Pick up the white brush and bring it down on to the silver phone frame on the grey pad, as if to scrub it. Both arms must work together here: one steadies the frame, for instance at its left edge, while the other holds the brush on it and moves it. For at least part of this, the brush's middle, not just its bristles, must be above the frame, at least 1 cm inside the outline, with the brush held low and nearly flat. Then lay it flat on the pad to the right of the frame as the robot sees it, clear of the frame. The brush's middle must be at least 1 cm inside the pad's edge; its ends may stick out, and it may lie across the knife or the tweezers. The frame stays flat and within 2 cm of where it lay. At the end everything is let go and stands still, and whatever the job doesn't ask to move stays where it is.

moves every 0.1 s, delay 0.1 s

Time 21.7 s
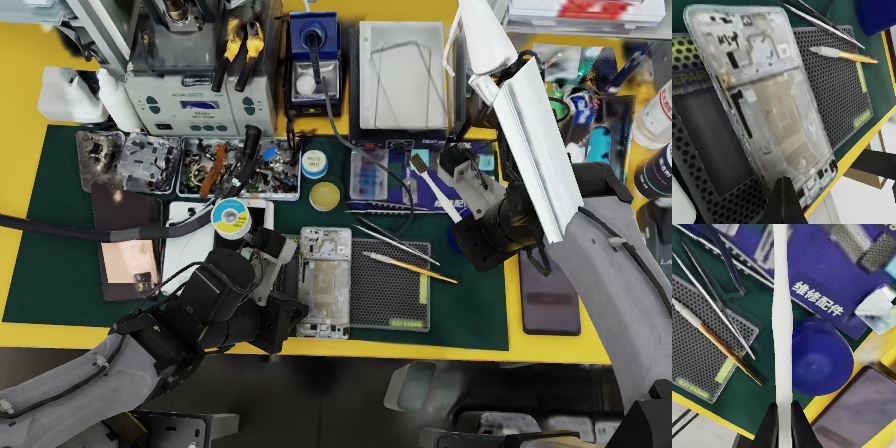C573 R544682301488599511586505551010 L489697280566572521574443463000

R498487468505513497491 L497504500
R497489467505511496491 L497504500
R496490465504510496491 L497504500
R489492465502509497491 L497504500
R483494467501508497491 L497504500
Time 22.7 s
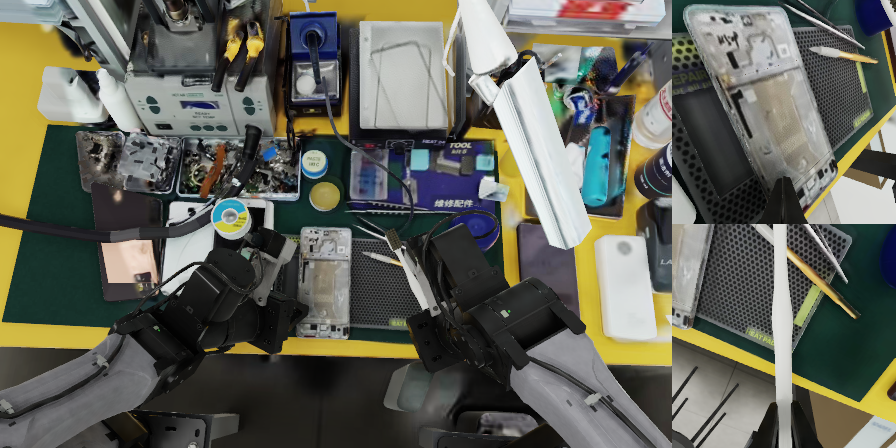C573 R529683273491599509592505540010 L489697280566572521574443463000

R461499502503506500491 L497504500
R459496507505506502491 L497504500
R468490514507506503491 L497504500
R468487517509505505491 L497504500
R469487517508504505491 L497504500
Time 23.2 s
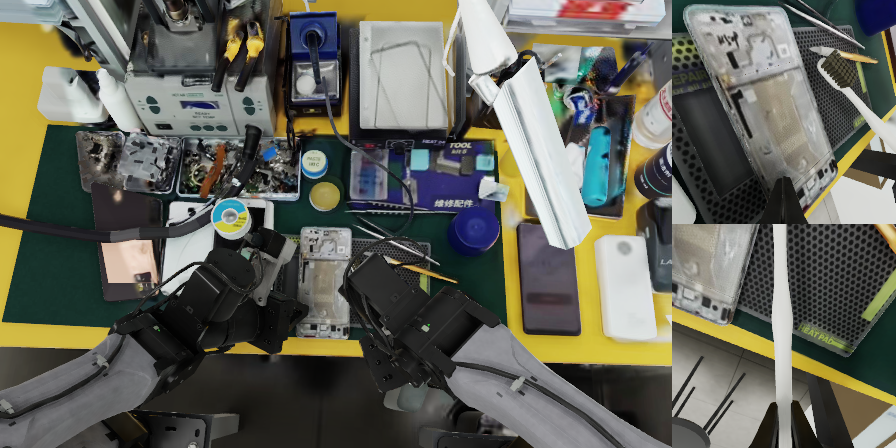C573 R518688267494600502592505538010 L489697280566572521574443463000

R468488514507502504491 L497504500
R470488514507502504491 L497504500
R472487514507502504491 L497504500
R476487513507502504491 L497504500
R478486513507502504491 L497504500
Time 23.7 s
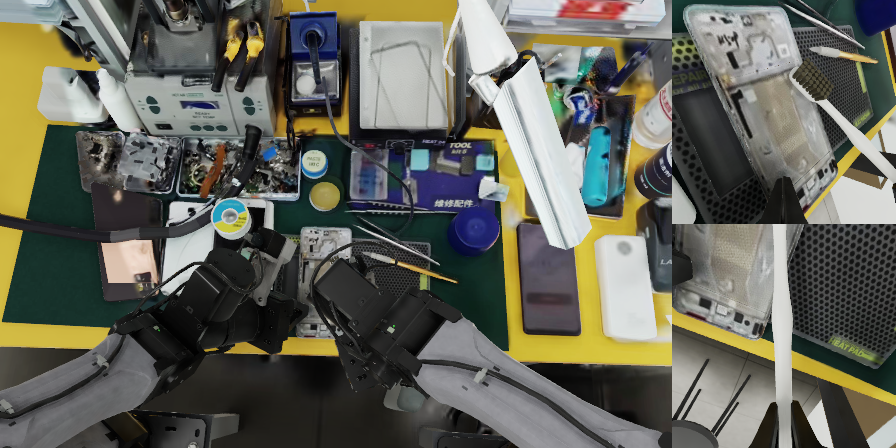C573 R511689267494600502593505537010 L489697280566572521574443463000

R479486513507501504491 L497504500
R479486513507501504491 L497504500
R478487513507501505491 L497504500
R479487513507501505491 L497504500
R481486513507500504491 L497504500
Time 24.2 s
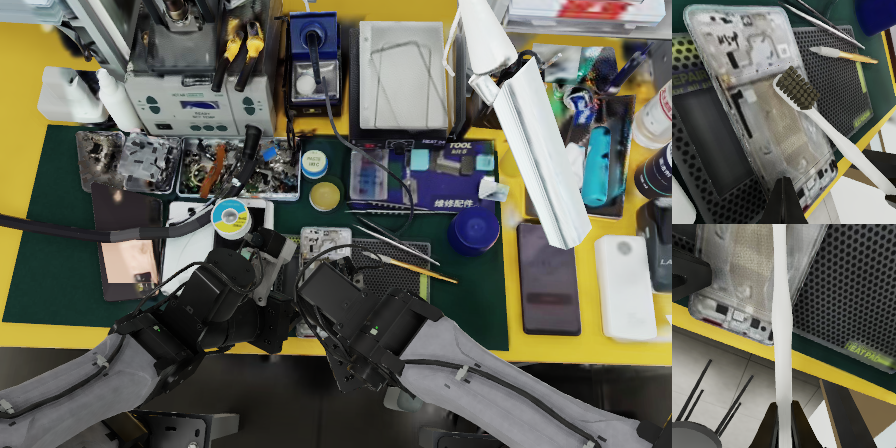C573 R507690267493600502593505537010 L489697280566572521574443463000

R483486513507500504491 L497504500
R485485513507500504491 L497504500
R487485513507501504491 L497504500
R487485513507501504491 L497504500
R487485513507501504491 L497504500
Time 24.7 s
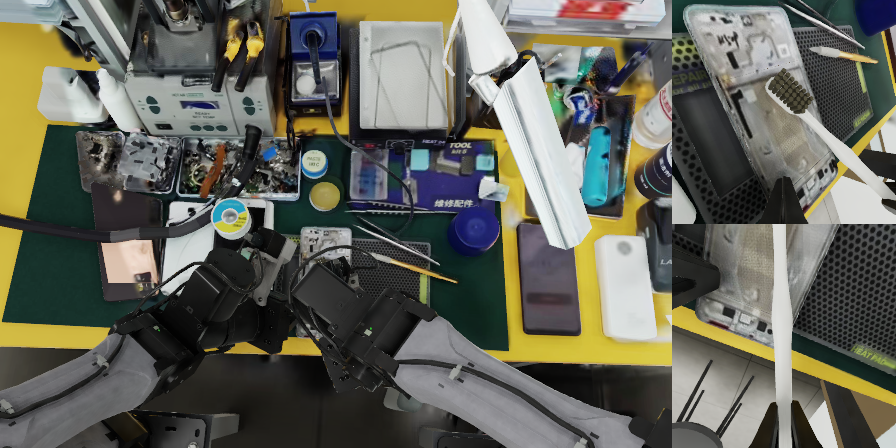C573 R506690267493600502593506537010 L489697280566572521574443463000

R489487511506500503491 L497504500
R494492508504500502491 L497504500
R499496504 L497504500
R500498502 L497504500
R500498501 L497504500
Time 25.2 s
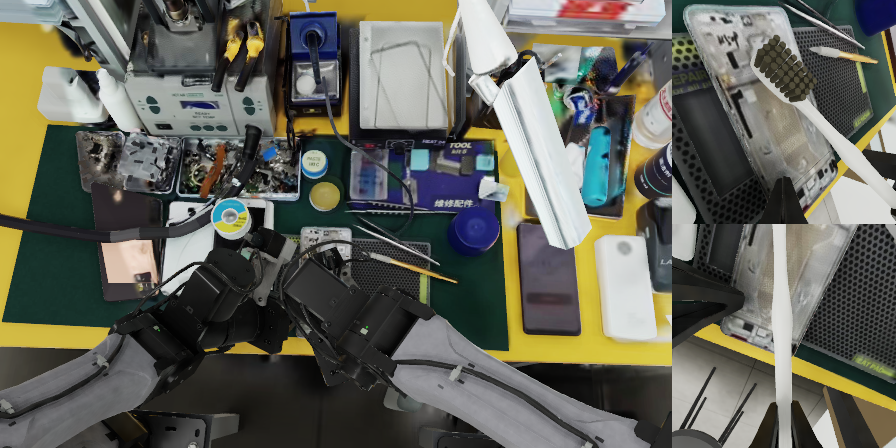C573 R503687269490599507593507537010 L489697280566572521574443463000

R500498501 L497504500
L497504500
L497504500
L497504500
L497504500
L497504500
L497504500
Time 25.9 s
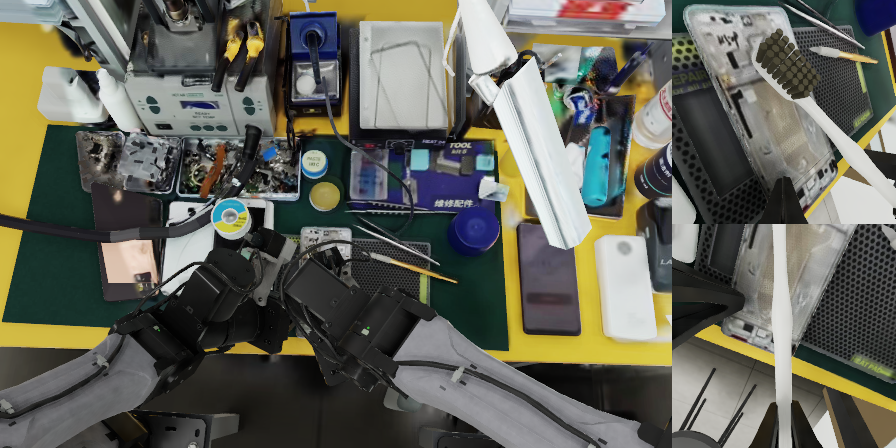C573 R503687270490599507593507537010 L489697280566572521574443463000

L497504500
R498504498501500500506 L497504500
R496509497 L497504500
R497513495500501499500 L497504500
R499516493498501498500 L497504500
R503520492495501497500 L497504500
R506523492493501495500 L497504500
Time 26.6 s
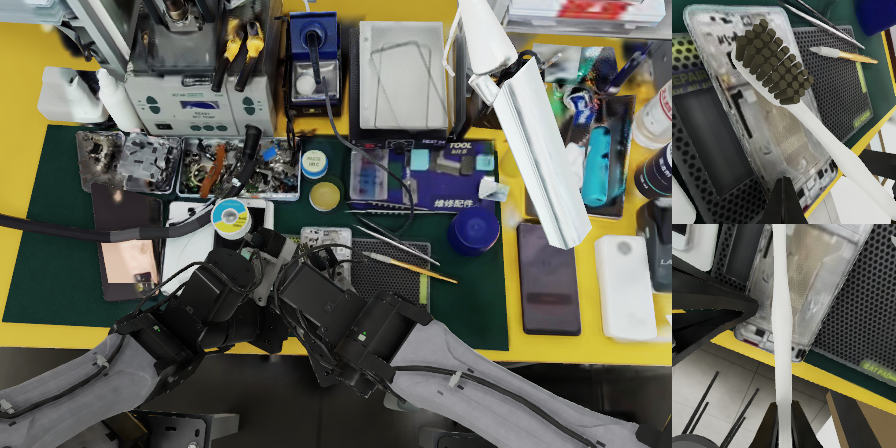C573 R500686270487599509592508537010 L489697280566572521574443463000

R508524496493500495500 L497504500
R508522500492500495500 L497504500
R507519506493500496500 L497504500
R506517511493499496500 L497504500
R502512514494498498500 L497504500
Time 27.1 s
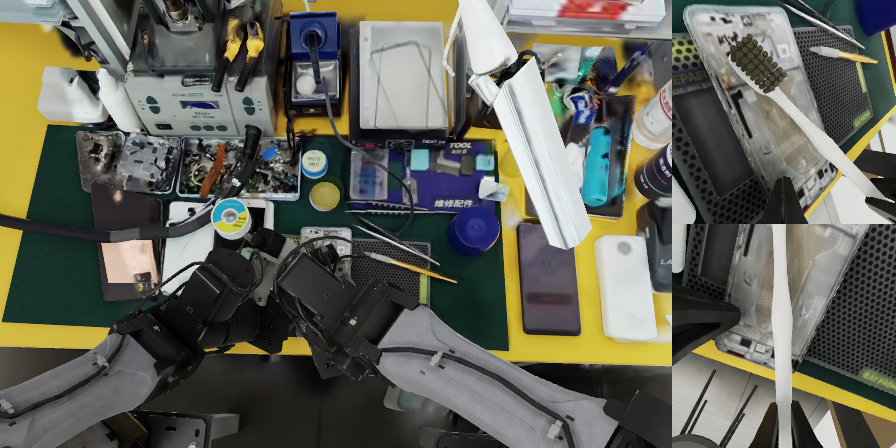C573 R502691272492599506593506535010 L489697280566572521574443463000

R500509515494497499500 L497504500
R500509508494497499500 L497504500
R501510502494497499500 L497504500
R501510490494497498500 L497504500
R502509484494498498500 L497504500
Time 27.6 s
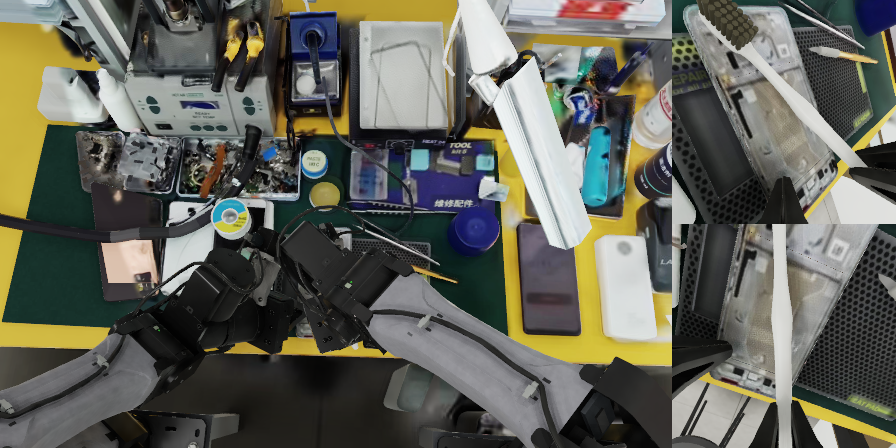C573 R501692278492600505593506536010 L489697280566572521574443463000

R502509477494498498500 L497504500
R503509471493499498500 L497504500
R504510467493500497500 L497504500
R507510467493501497500 L497504500
R508510474493501497500 L497504500
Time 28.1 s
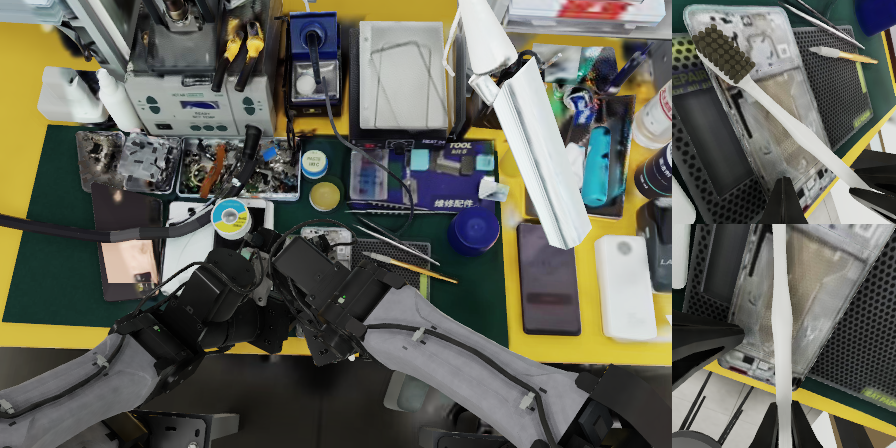C573 R500692274492600503592506538010 L489697280566572521574443463000

R509510481493501497500 L497504500
R509511490492501497500 L497504500
R510512496491501496500 L497504500
R509512502491500496500 L497504500
R509513508491500496500 L497504500
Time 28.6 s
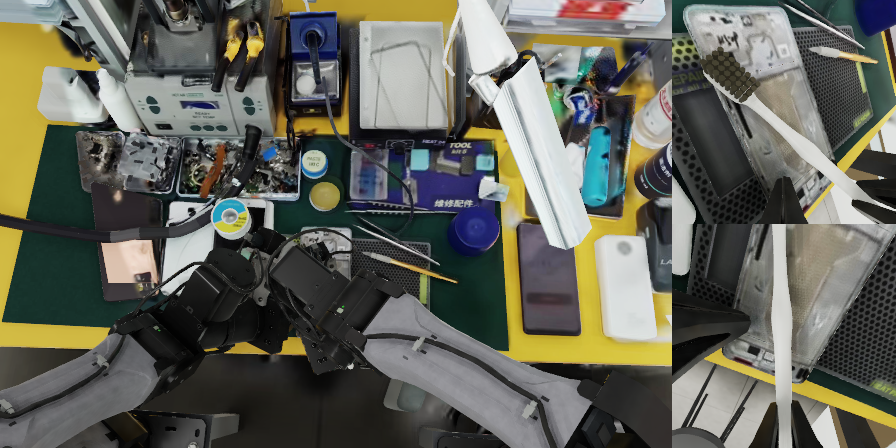C573 R499692272491600502593507537010 L489697280566572521574443463000

R509513509491499495500 L497504500
R509512507491498495500 L497504500
R508511500491498495500 L497504500
R509510494491498496500 L497504500
R509509483491498496500 L497504500
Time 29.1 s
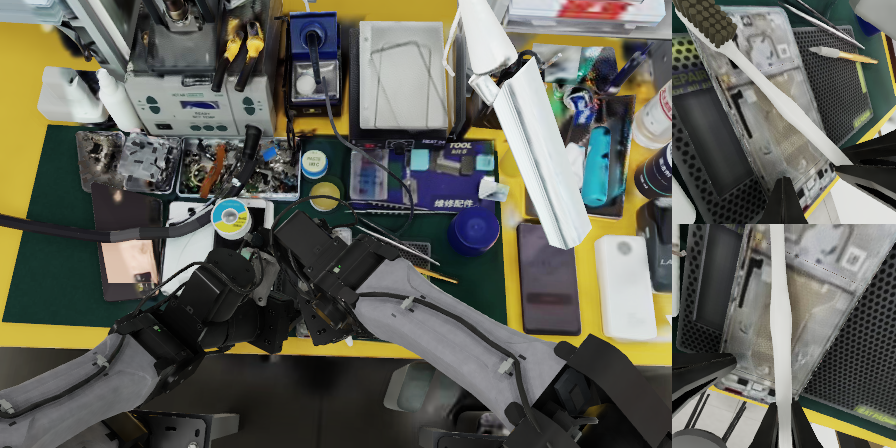C573 R499693279492600500593507536010 L489697280566572521574443463000

R508509476491498496500 L497504500
R508508470491499496500 L497504500
R509508466490499495500 L497504500
R510503465492499496500 L496504500
R512497469495501497500 L497504500
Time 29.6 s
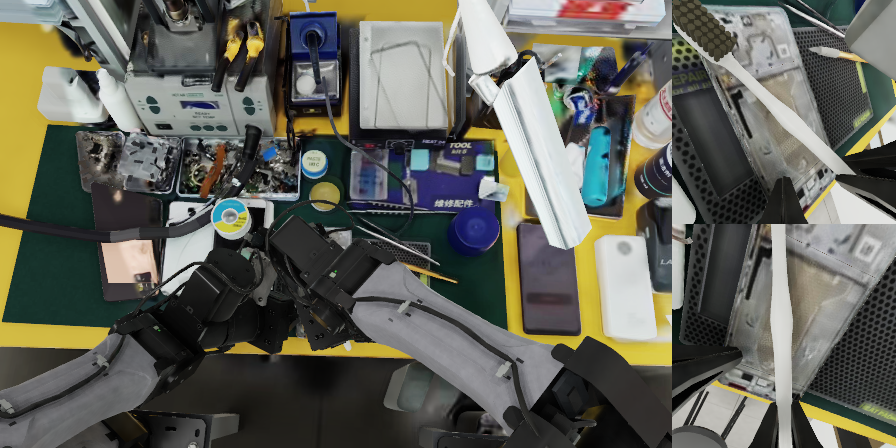C573 R499693277493600499592507538010 L489697280566572521574443463000

R513490477498502498500 L497504500
R513486485501502499500 L497504500
R513494487499501497500 L497504500
R514502487497501495500 L497504500
R514509486495501494500 L497504500
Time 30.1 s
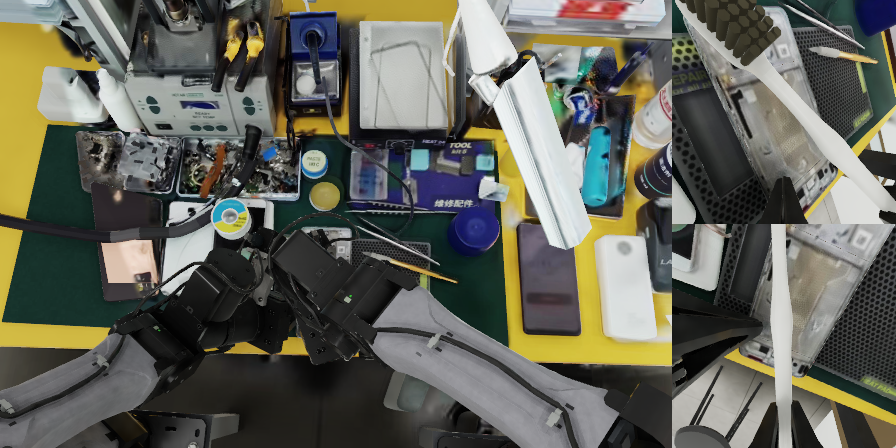C573 R498686274487599503592510537010 L489697280566572521574443463000

R514510487495500494500 L497504500
R513510487495500494500 L497504500
R513510487495500494500 L497504500
R511509489496500495500 L496504500
R508506492497500496500 L496504500
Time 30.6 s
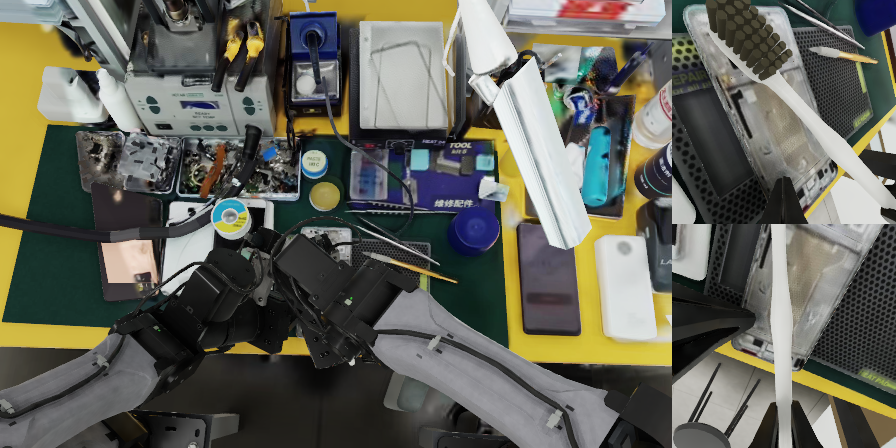C573 R500687272490600501593509537010 L489697280566572521574443463000

R504504496 L497504500
R502502499 L497504500
R501502500 L497504500
R501502500 L497504500
L497504500
L497504500
L497504500
L497504500
R502502500501502500500 L496501500
R504501501502505500500 L496497500
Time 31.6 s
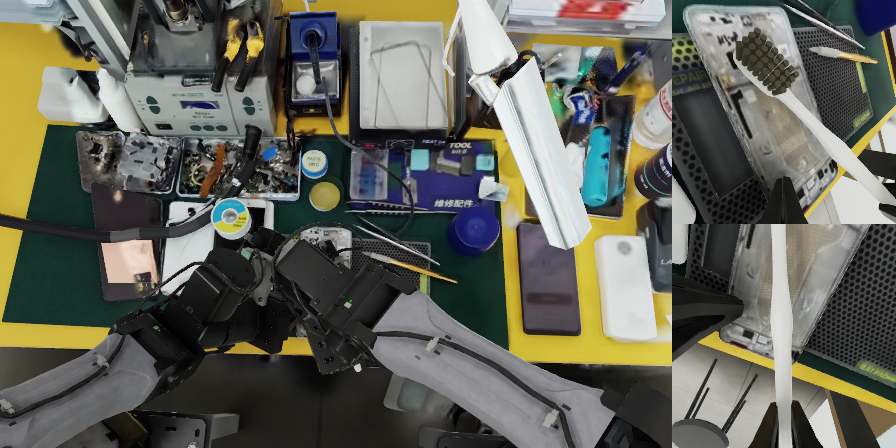C573 R502689271493600499593507536010 L489697280566572521574443463000

R509501502506510500500 L497490500
R511498505510514502500 L497483500
R513496508514518503500 L498476500
R512493511517521503500 L501469502
R511496514518521503500 L501467503
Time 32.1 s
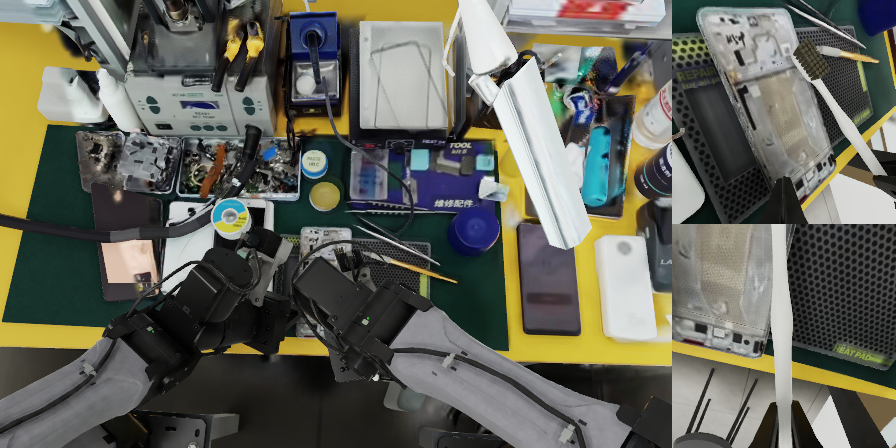C573 R510691269499600504597500524010 L488694279564574521576445465000

R510499514518521502500 L498468502
R506505514515517503500 L495470501
R500508514512512504500 L493472501
R495506513510508505500 L493476501
R491503513508505505500 L495478499
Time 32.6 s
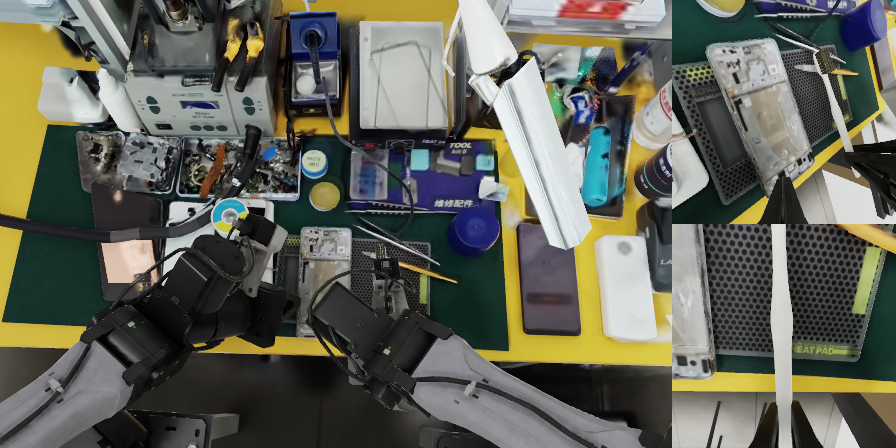C573 R516695269504599516600495504010 L486685281563574523577445466000

R490502512507503505500 L497479498500504498500
R491502510506502504500 L498477498500504497500
R493504508504501503500 L500476499501504497500
R493503508504500503500 L502477498501504497500
R493503508504500503500 L502477498501505496500
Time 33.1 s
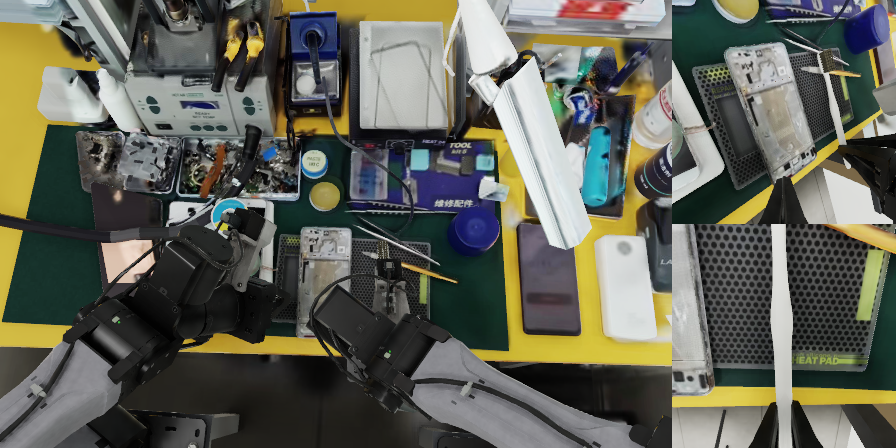C573 R516697270503598519600497501010 L483683281561576522578447468000

R493504507504500503500 L500477499501504496500
R494503507504500503500 L501477500502504496500
R494501507504500503500 L503478499502504496500
R493499507504500503500 L505480498502505496500
R493499506503500503500 L505482498502504496500
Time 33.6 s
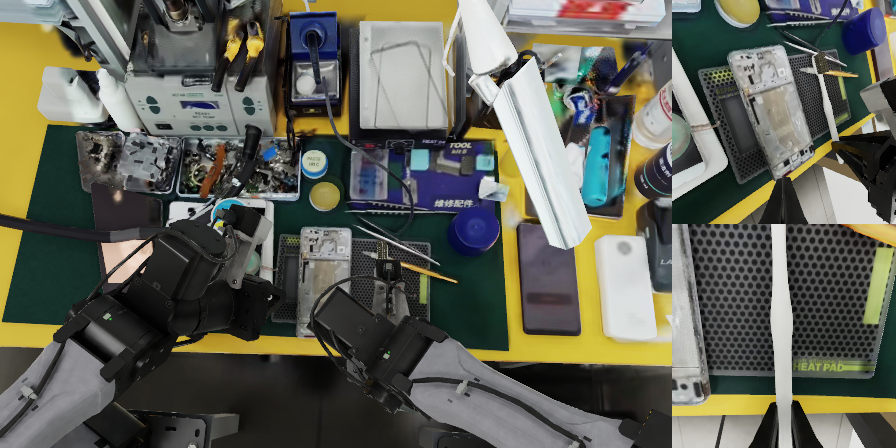C573 R516699271503598520600497501010 L482681282561576522578447468000

R494499506503500503500 L505482499502504496500
R495499505502500502500 L505482499502504496500
R497499504 L505482499502504496500
R498499503 L504484499502503496500
R499499502 L502491498501502497500
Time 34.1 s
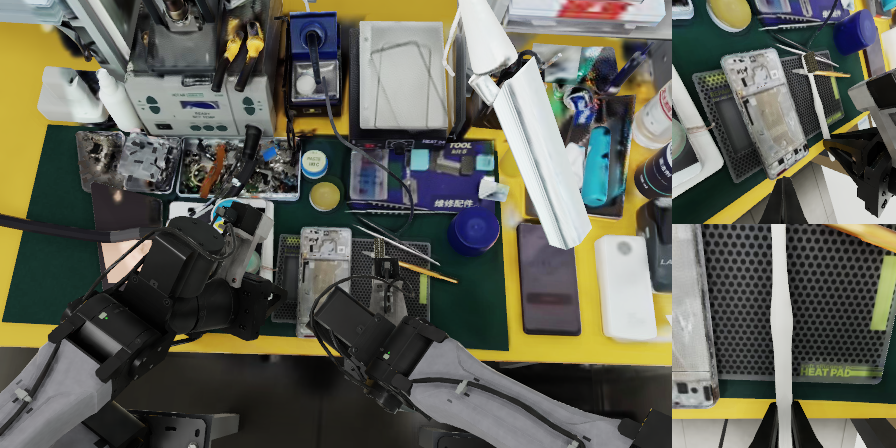C573 R514699272501598522600499501010 L483678282563575521576445466000

R499499502 L500498498
hold
hold
R499498501
R499498501
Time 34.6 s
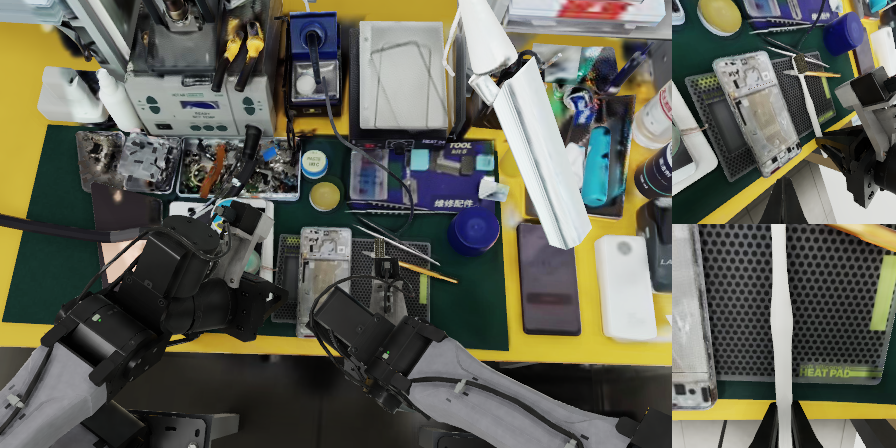C573 R515699272501598522600499501010 L483676281565573520575444464000

R499498502
R498498502
R498498502
R498498501501500501527 L496496502500499502540
R498498502501500501527 L492492503501498504540
R498498501501500501515 L486484506501497507540
R498498501 L481479507502496509540
R499492501 L476478508502495512540
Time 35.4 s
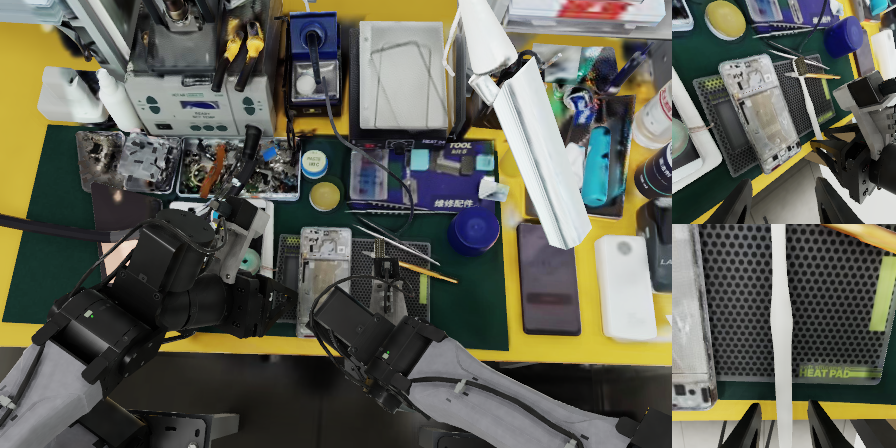C573 R515699272501598522600498501036 L481671283563575522577446465067

R499486501 L473481506502494514524
R500471501 L471484504501494515509
R504460499 L470485504500494516500
R515456498 L471486503500495515500
R525458497497500496500 L474488503500495514500
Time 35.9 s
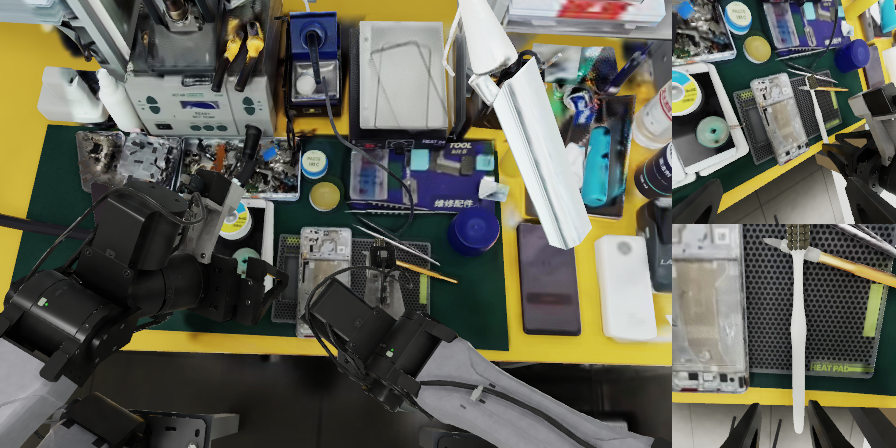C573 R511689275496596526600504501036 L475662286553580528584456468091

R533466495495500494500 L476494501499496513500
R536468495494498494500 L479497501498496512500
R536469495494497495500 L481499501498497511500
R533470495495497496500 L484499501499497510500
R523479491494496497500 L487501501499497508500
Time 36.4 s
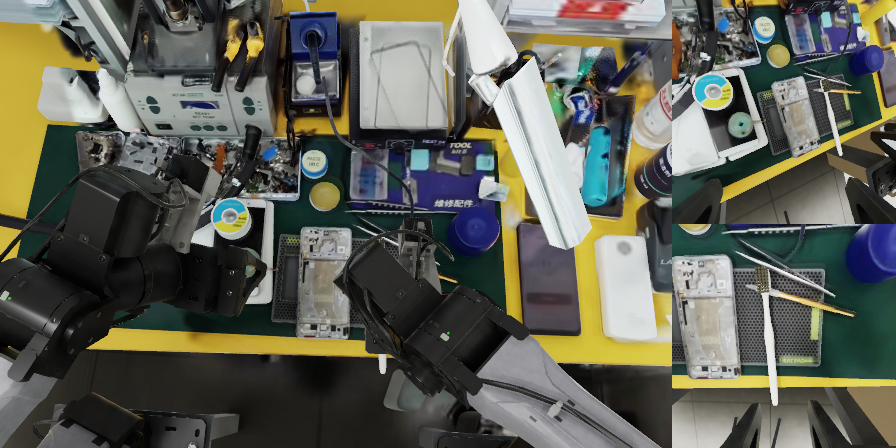C573 R522672279499596528600502497036 L469656288544584531589464471091

R519484490494495498500 L490503501499498507500
R517487490493496498500 L492504501499498505500
R516485492495497499500 L493504502499498505500
R512485492496496500500 L494503502499498504500
R510488491496496501500 L494503502499498504500
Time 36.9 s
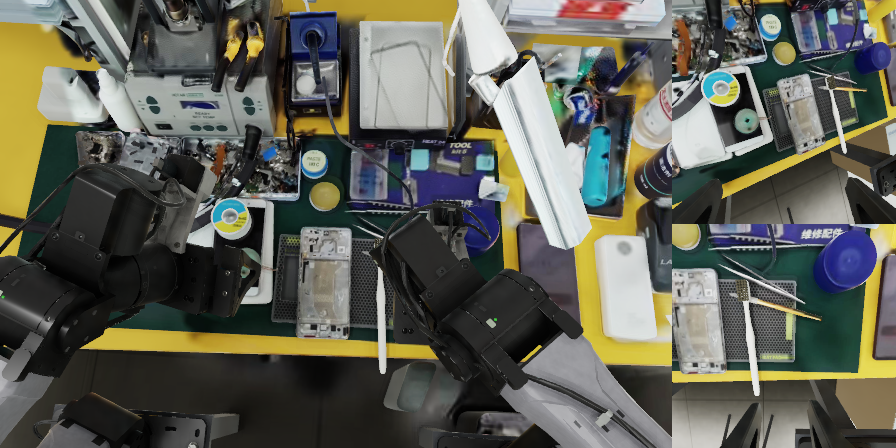C573 R527666280501596527600499498036 L467656287542586530590466471091

R508492491495497501500 L495502502500499503500
R506493492495497501500 L497501501
R505493492496498501500
R505493493496498501500
R506493493496498501500
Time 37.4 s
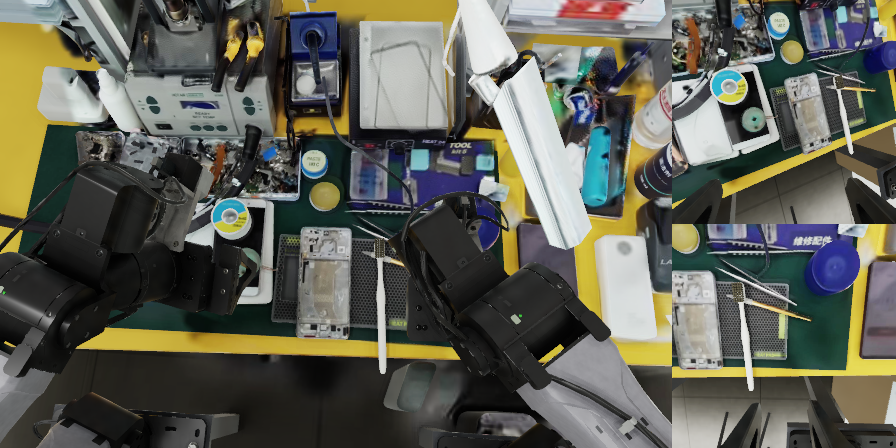C573 R530663280501597526600499499036 L466657288539587530591469473091

R505494493496498501500
R503497492496498501500
R501499491496498502500
R500500491497498502500
R500500492497499502500
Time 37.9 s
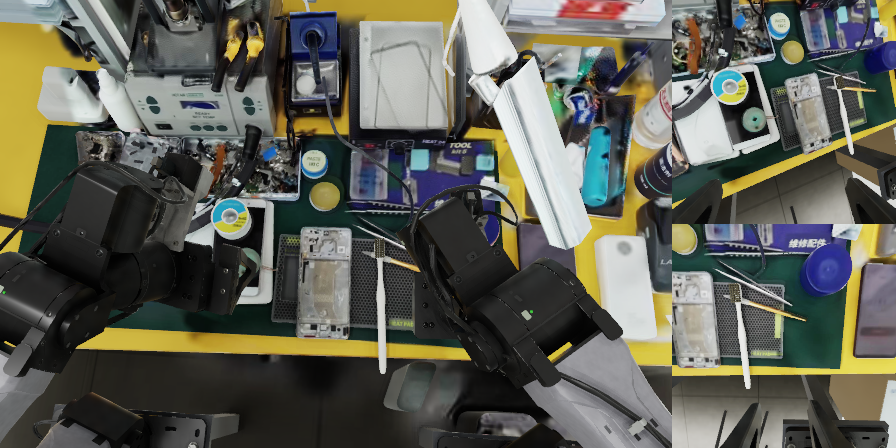C573 R531661281502597525600498500036 L466657288539587530591469473091

R500500492497499502500
R500500493497499501500
R500500495
R500500497
hold
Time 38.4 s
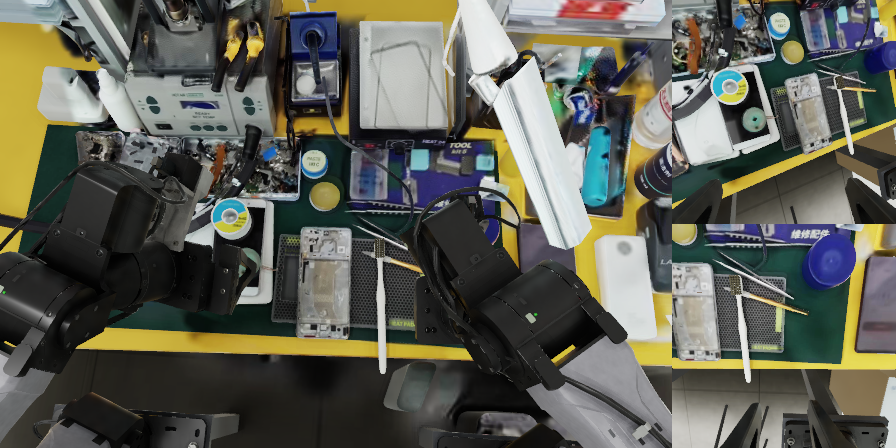C573 R531661279500597523600499501036 L466657288539587530591469473091

hold
hold
hold
hold
hold
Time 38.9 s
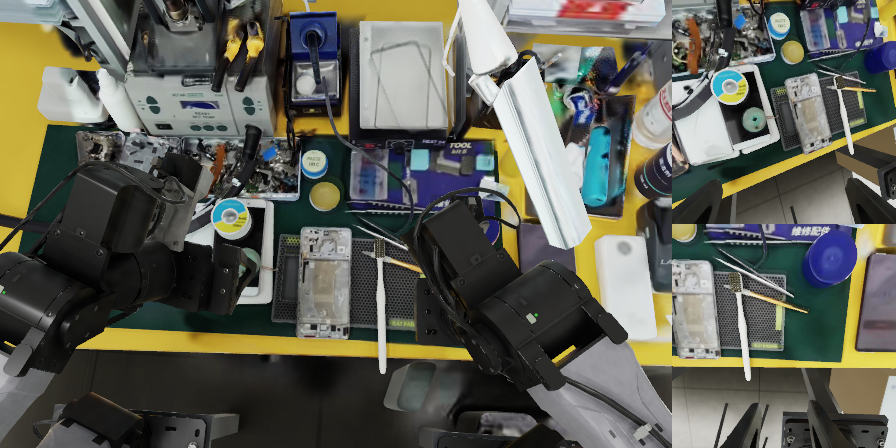C573 R531661278500597522600499501036 L466657288539587530591469473091

hold
hold
hold
hold
hold
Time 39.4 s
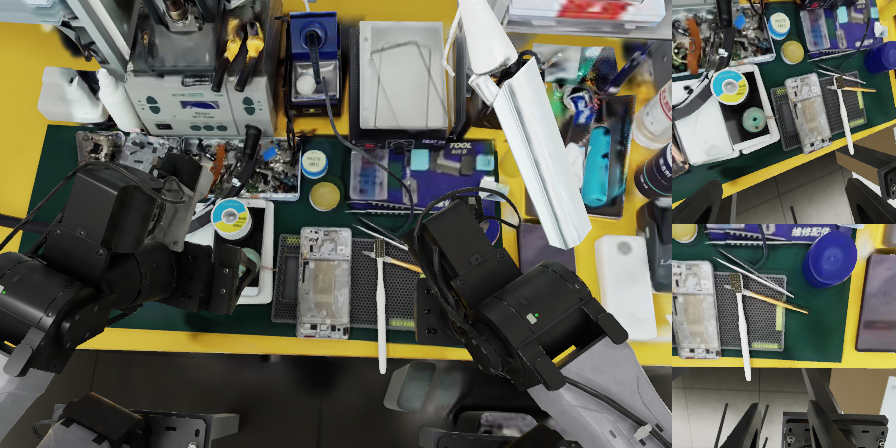C573 R531661278500597522600500501036 L466657288539587530591469473091

hold
hold
hold
hold
hold
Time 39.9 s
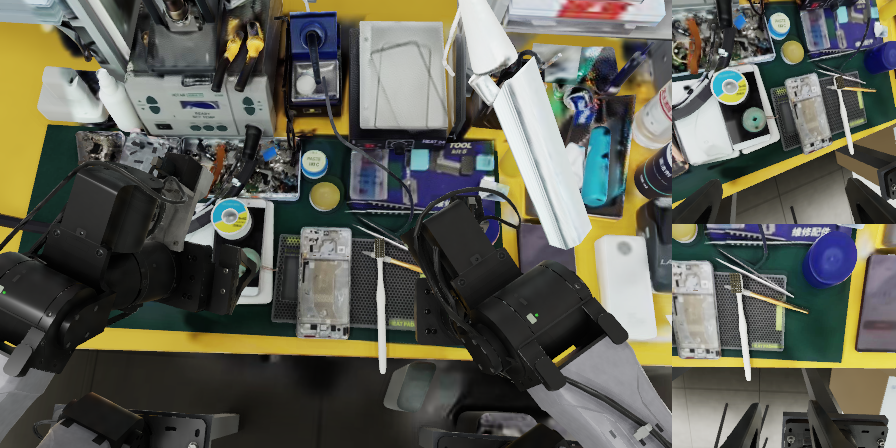C573 R531661278500597522600500501036 L466657288539587530591469473091

done
